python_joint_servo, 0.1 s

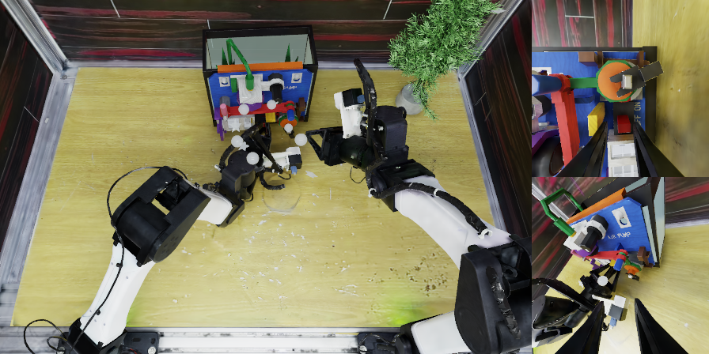R joints 14 93 55 7 -27 16, 422 -124 165, 63 61 -48, 41 -79 -45, 40. L joints -38 139 68 66 -21 88, 499 -10 72, 95 -30 -7, -7 2 -100, 32. Camera 4 -5 857, 42 -1 -91, 0 -100 1
right.servo_j([0.237, 1.626, 0.961, 0.118, -0.465, 0.279])
right.gripper.move(0.040)
left.servo_j([-0.672, 2.419, 1.190, 1.155, -0.362, 1.543])
left.gripper.move(0.032)

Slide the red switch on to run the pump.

left.servo_j([-0.666, 2.437, 1.217, 1.132, -0.352, 1.544])
